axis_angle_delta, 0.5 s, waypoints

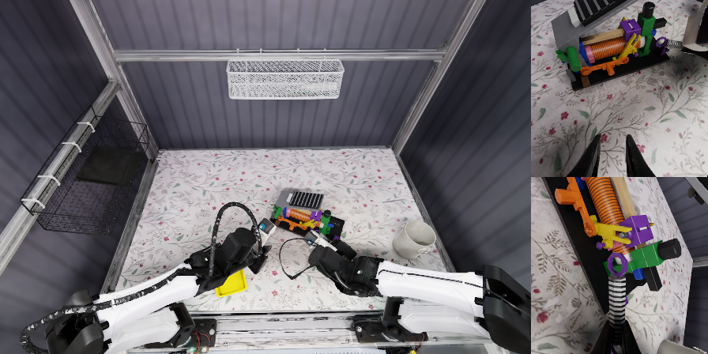R 222 -159 95, 79 -8 -61, 45 -60 66, 13. L 208 55 134, 55 -57 -61, -72 -70 0, 24. Camera -123 62 872, 63 -1 -78, -2 -100 0

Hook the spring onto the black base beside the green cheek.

right position: 1.8 2.4 -3.2; rotation: -0.71 -0.05 0.70 7.8; gripper: 0.0
left position: 0.0 0.0 0.0; rotation: 0.47 -0.79 -0.39 0.2; gripper: 2.4
